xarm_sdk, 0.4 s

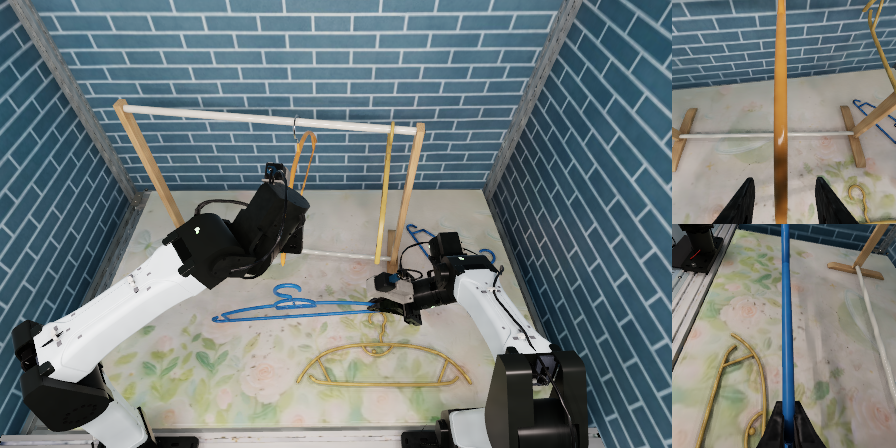R 239 -153 182, 6 84 -53, 99 3 16, 7. L 325 21 358, 83 -12 -54, -13 -99 1, 42. Camera -135 -65 881, 65 -1 -76, -1 -100 1
right.set_servo_cartesian([239.0, -153.4, 182.4, 163.7, -56.3, 105.2])
right.set_gripper_position(62)
left.set_servo_cartesian([325.5, 21.3, 358.5, 178.8, -57.0, -6.7])
left.set_gripper_position(389)

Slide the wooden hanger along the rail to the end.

right.set_servo_cartesian([238.8, -153.1, 182.4, 163.7, -56.3, 105.2])
right.set_gripper_position(0)
left.set_servo_cartesian([346.0, 19.7, 348.9, 178.8, -57.1, -6.6])
left.set_gripper_position(393)
